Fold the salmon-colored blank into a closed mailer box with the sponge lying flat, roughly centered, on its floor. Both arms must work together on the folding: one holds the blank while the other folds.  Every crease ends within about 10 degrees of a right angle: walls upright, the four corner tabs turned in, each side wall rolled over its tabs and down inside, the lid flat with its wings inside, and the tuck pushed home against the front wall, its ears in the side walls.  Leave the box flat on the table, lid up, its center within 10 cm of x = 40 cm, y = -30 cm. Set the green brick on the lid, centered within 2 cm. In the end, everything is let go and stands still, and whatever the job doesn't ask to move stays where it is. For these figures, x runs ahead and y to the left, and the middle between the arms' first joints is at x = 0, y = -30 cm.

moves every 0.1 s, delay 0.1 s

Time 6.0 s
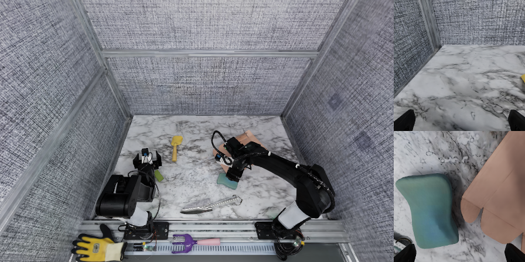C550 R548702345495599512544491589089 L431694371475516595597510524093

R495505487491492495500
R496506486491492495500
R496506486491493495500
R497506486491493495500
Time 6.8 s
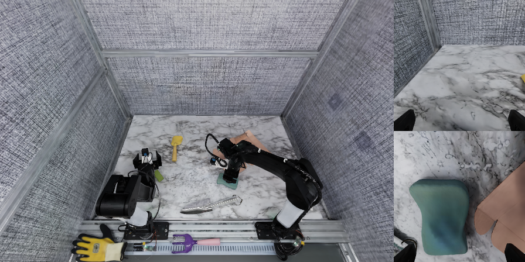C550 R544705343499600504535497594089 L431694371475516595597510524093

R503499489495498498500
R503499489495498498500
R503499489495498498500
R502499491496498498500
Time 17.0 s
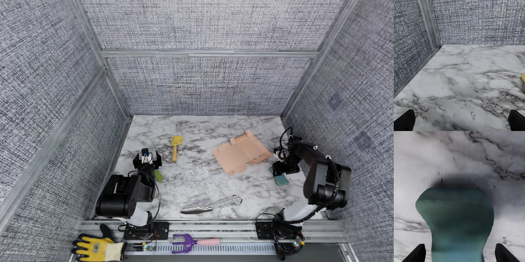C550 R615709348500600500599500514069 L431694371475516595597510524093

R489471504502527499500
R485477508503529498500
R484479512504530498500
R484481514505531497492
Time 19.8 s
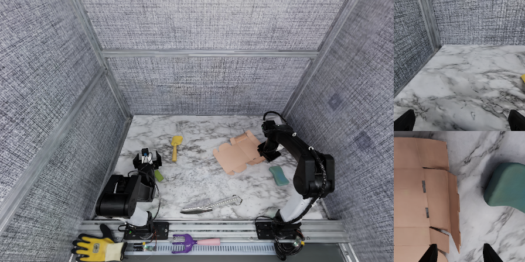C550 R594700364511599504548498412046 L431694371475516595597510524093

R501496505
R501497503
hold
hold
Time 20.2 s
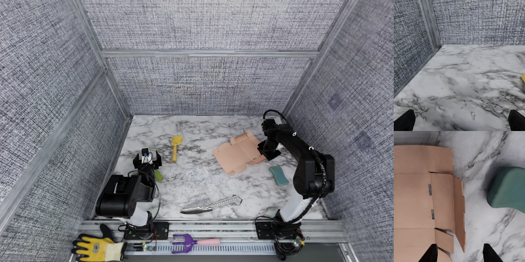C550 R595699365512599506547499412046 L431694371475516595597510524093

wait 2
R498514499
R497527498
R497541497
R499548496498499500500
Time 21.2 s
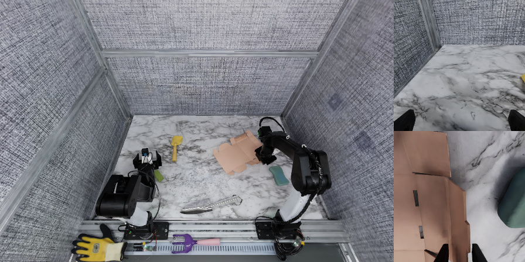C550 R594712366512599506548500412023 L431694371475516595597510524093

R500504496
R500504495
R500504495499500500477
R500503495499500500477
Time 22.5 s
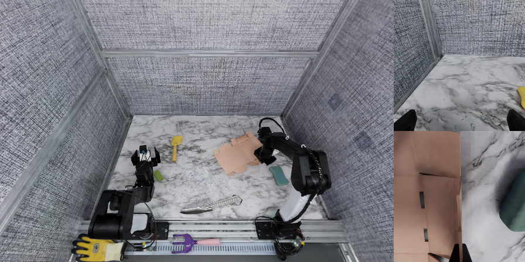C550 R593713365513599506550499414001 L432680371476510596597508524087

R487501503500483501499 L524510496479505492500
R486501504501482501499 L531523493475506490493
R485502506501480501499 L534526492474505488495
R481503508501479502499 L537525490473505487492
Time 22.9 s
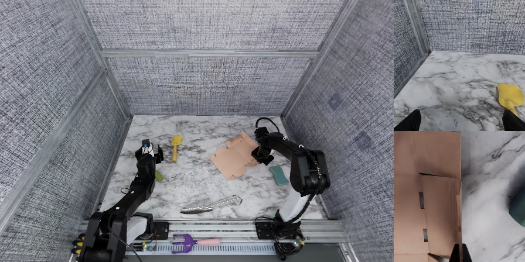C550 R590713365512599507563498423001 L442680371486527595599503514079

R479503509501478502499 L539522488473505486495
R477504511501477502499 L539519487474505486492
R475504514501476502499 L540520486473505485495
R473504517501475503499 L541523485472505485492
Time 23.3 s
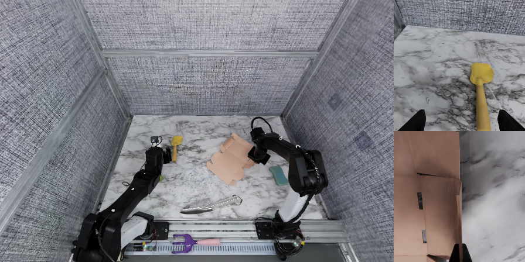C550 R584714366512599508578496438001 L455682370498548588599492507069

R471502520502474504499 L543523485472506485495
R469502520502474504499 L543521484473506485492
R468502520502474504499 L544519484473507485495
R467502520502475504499 L544517483473507485492
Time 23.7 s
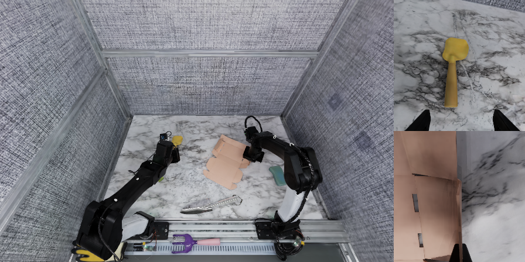C550 R577715370509599510591496459001 L470686367512567573598479502060

R467501520501476504499 L545515483473507484495
R467501520501477504499 L546515482474507484492
R467501518501478504499 L546516482474508484495
R476501512501484503499 L532513484480505489500
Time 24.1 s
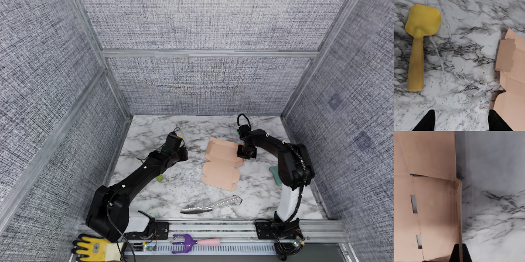C550 R568715375505599512598497480001 L484690365528578555594466501050

R479501509500486503499 L526517486481505490495
R481501509500487503499 L522518487482505490495
R480501511500488503499 L522520489483505490500
R483501508500491503499 L516514490487504493500
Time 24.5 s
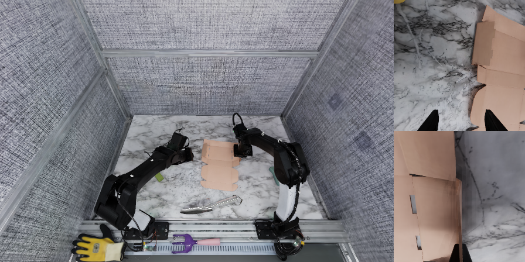C550 R564716377504599513600497492001 L491695363538583541591458503046

R485501506500492503499 L512511492489503493495
R486501505499493503499 L509509494490503494495
R486501506499493503499 L508510495490503494500
R486501506500494504499 L507511496491503495500
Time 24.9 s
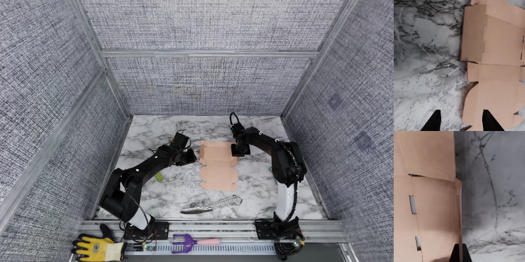C550 R561716378504599513600497498001 L495699361543584532588453503041

R488501505500494504499 L505509497492502495500
R488501505500495504499 L504507498493501495500
R488501506500495503499 L505506499494501495500
R487501506500495503499 L505506500494501495500
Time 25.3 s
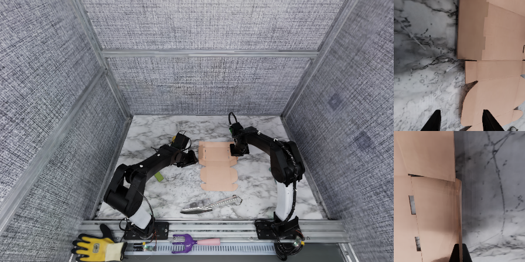C550 R560716379503599513600497502001 L496703360546585526587451504041

R489501505500495503499 L503504501495501496500
R491501504500497503499 L502501501496500497500
R493500503500498503499 L501498501497500497500
R493500503500498503499 L501497501498500497500
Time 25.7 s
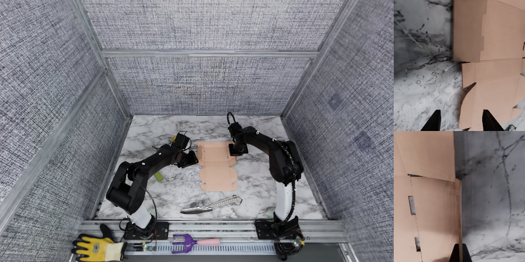C550 R559716379503599513600497504001 L497704360548584524586449505041

R493500503500498503499 L500498500498500498500
R493500503500498503499
R493500503500498503499
R495500502
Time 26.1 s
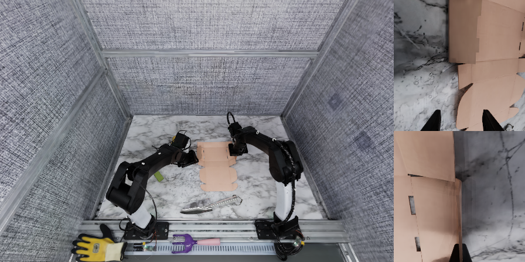C550 R558716380501599513600498505001 L497703361550583524585448505041

R497500502 L499502498
L499503497
L499502498
L499501498
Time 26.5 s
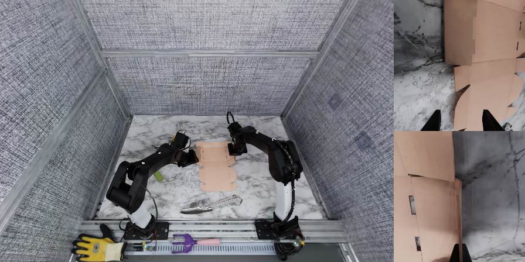C550 R557716380500599513600500506001 L497703361550584523585448506041

hold
hold
hold
hold
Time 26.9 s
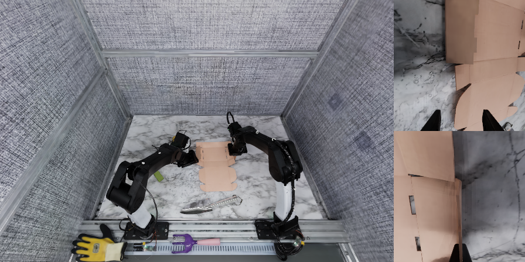C550 R557716380499599513600500506001 L497704360550584522585448506041

L501505506
L502510512500502500500
L507518514
L512522514501503499500
L518524512503504499500
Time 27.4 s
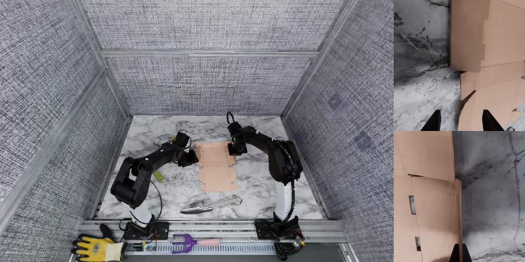C550 R557716380499599513600500506001 L497709363548585519586449508041

L522524513504503498500
L519514511505503498500
L515504508506502498500
L510496507506501498500
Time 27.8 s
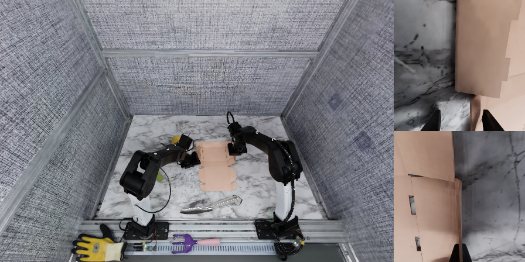C550 R557716380499599513600500506001 L501716365549585518586449507041

L507497504504501499500
L514498502503501499500
L521498502
L519499502
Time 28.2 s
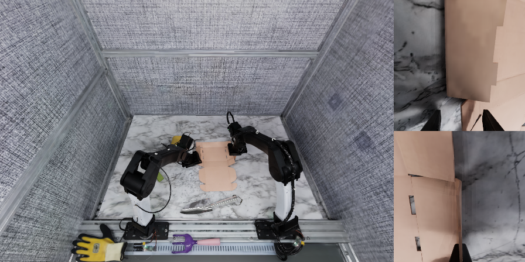C550 R557716380499599513600500507001 L504716365551584519585448505041

L511500504
L504499504501499507500
L503497504500500514500
L505496501499500520494
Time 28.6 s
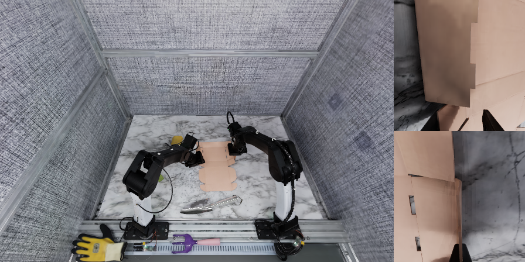C550 R557716380499599513600500507001 L507714367548585520586450504041

L503499496497501523494
L496505491495500526490
L491508490493499527493
L488510489493498528486
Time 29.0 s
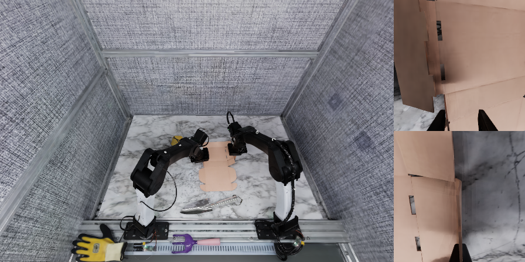C550 R557716380499599513600500507001 L512711368533593519594467501029

L487509489493498528489
L485509488494498528482
L482509488494498528487
L481508488495499522495
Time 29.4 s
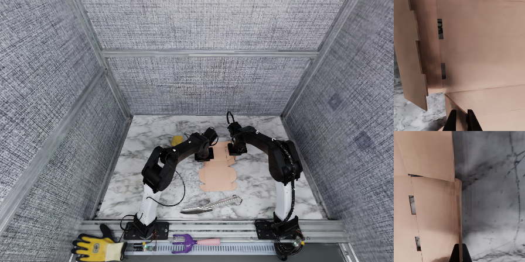C550 R557716380500599513600499506001 L512711368511598516599488504007

L485509488496500515500
L488509488496501510513
L490509489496501508514
L492508490496501507509
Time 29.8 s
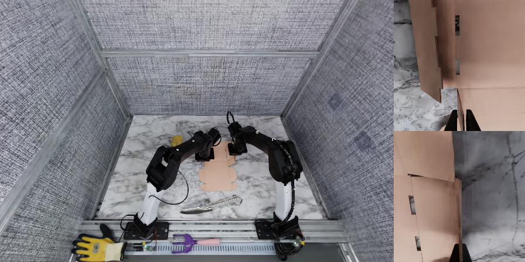C550 R557716380500599513600499506001 L510712367504599514600496504017

L493506492498501506500
L494503494499500505500
L495501497500500503500
L495489509500499500500
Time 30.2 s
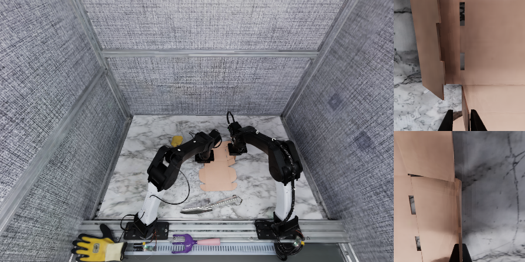C550 R557716380500599513600500506001 L509713365500599512600500503018

L496477520501499497500
L494473532504499490507
L487476537505499483507
L480486538505499479512
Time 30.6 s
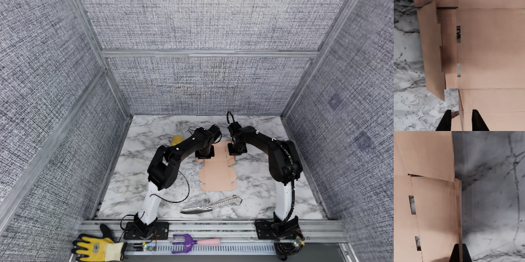C550 R557716380499599513600500507001 L508708372504599515600495505024

L482484541508500475508
L494479533510502478500
L500475534512503477508
L503475533513503477508
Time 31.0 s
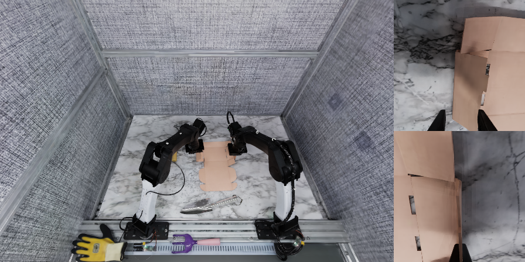C550 R557716380499599513600500507001 L499709382518597517597480510035

L501477532512503477505
L500477526511503481500
L500477524511503483500
L502478520511503484500
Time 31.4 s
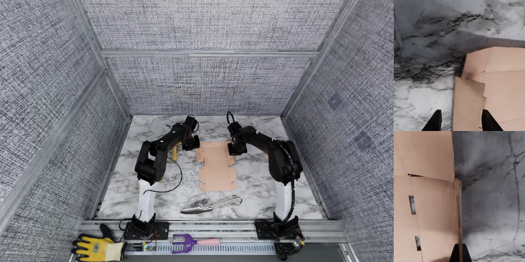C550 R557716380499599513600500507001 L497709389531593521594467510040

L502478519510503485500
L500477519510502486500
L500476519511502487500
L501478517510503488500
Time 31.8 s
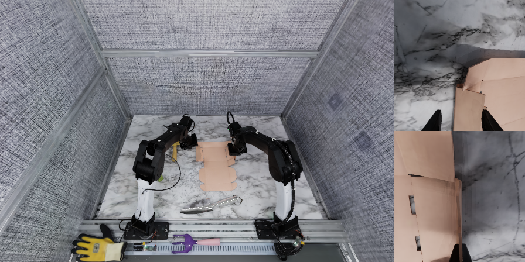C550 R557716380499599513600500507001 L496709392538589524591459510040

L501479515510503489500
L501478516510503489500
L501480514509503490500
L502480512508503491500
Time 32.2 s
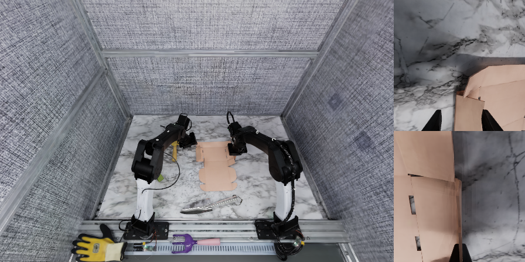C550 R557716380499599513600500507001 L495709395542587526588454509040

L503481509508503492500
L504482508507503493500
L504483507507503494500
L503483507507502494500
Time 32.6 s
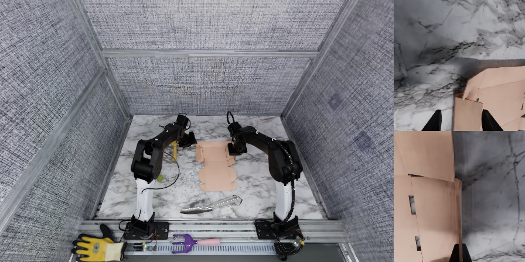C550 R557716380499599513600500507001 L495708395545585527587452508040

L502484507507502495500
L501485505505501496500
L502487504504501498500
L502493502
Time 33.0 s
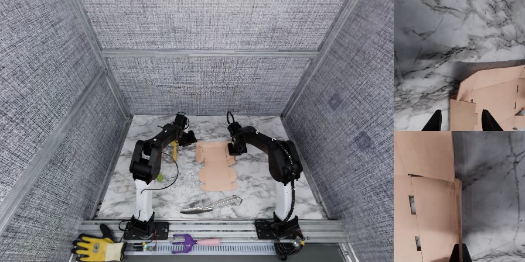C550 R557716380499599513600500507001 L495705397549582530585448505040

L501498501
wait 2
L501507501
L502514502
L507522505
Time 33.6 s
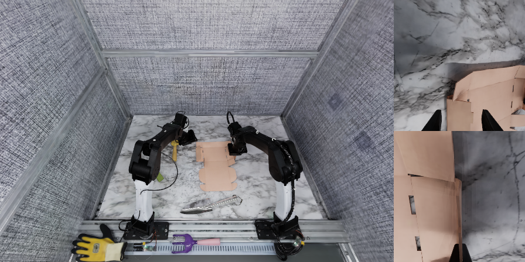C550 R557716380499599513600500507001 L496704397549581531585447504040

L511531508
L515541509
L517548509496498501500
L515538507497498501500
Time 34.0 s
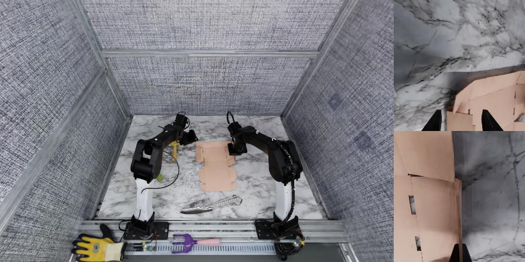C550 R557716380499599513600500507001 L498711400550581531585447503040

L511523506
L505512506
L502511506499497501500
L501512504498497502500
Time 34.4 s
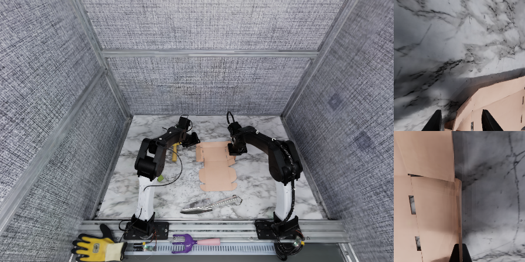C550 R557716380499599513600500507001 L500713400551580532584446502040

L509513503498498502500
L516513502498498502500
L516511500
L510508499
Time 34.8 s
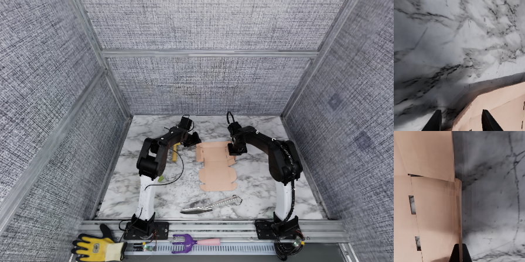C550 R557716380499599513600500507001 L504715401549581531585447503040

L503505501
L500504501499498505500
L501502501499498509500
L502502500499499512500
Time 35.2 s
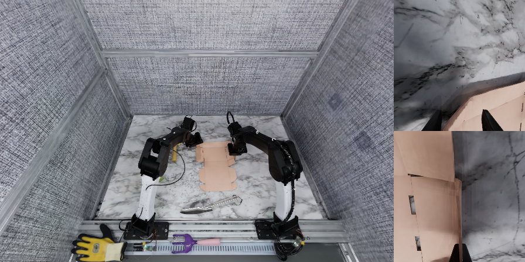C550 R557716380499599513600500507001 L505714402547581534586449503040

L502504495497499515500
L501508492495499516496
L498510490495499517500
L497512490495499518500
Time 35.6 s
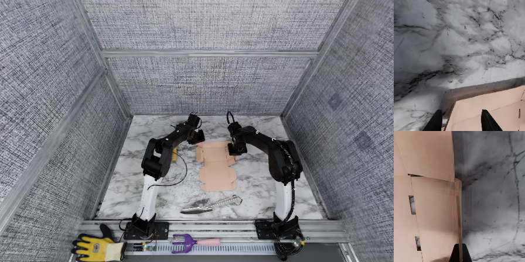C550 R557716380499599513600500507001 L508710404538585535591458503037

L496513490495499518500
L495513490495499519491
L494513490495499519491
L493513489495499519489
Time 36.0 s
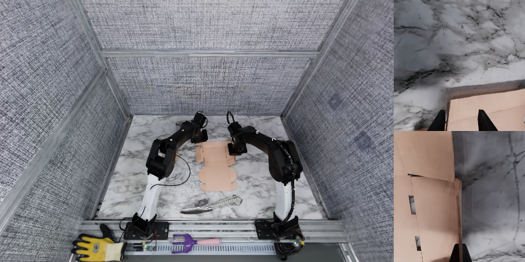C550 R557716380499599513600500507001 L510710403527590536595470503028

L492513489495499519493
L491513489495499519487
L491513489495499519490
L490514489495499520489
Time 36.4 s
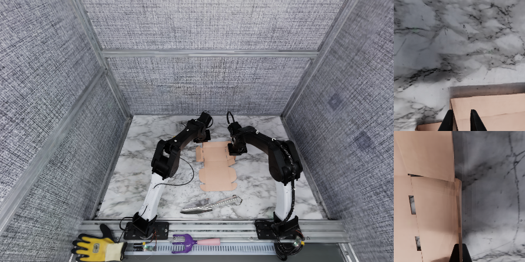C550 R557716380499599513600500507001 L511710403515592536599483504013

L489514489495499520494
L488514489495499516500
L490514487495500512500
L491514487494500509500
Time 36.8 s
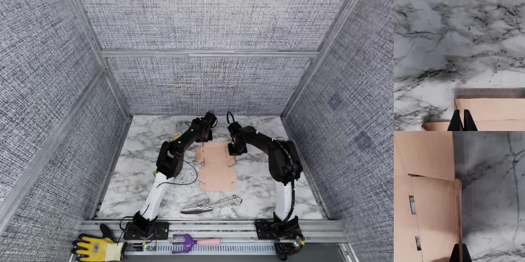C550 R557716380500599513600499506001 L510709404504593537600494504005

L492514488494500507500
L492514488494500506500
L493515488494500506500
L494515488494501506500
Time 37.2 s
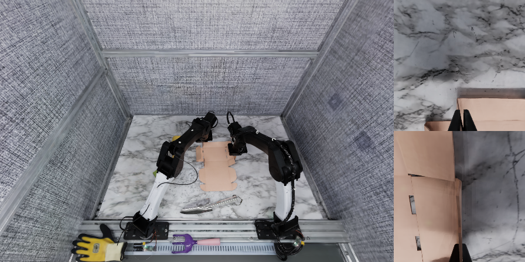C550 R557716380500599513600499506001 L509709403502593537600496505004

L495514489494501505500
L497508494497500503500
L498498501
L499493505
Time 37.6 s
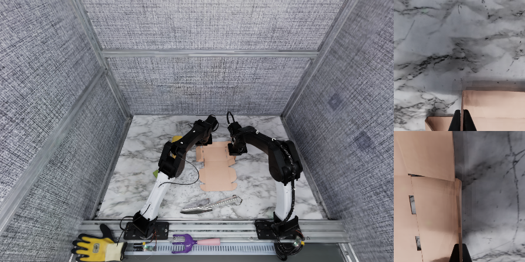C550 R557716380500599513600499506001 L508715399497595530600502504003

L499493505503500499500
L499493505503500499500
L499493505
L500494504
L501494503
L501494502
L501493501
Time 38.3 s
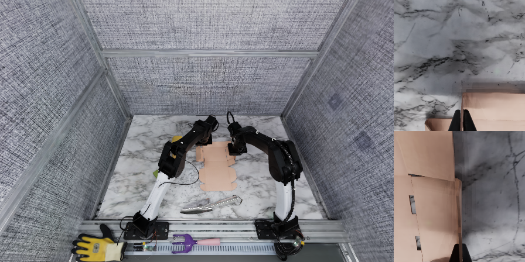C550 R557716380499599513600500506001 L508715400497595531600502503003

L501492501
L502492501
L501494500
L501497500
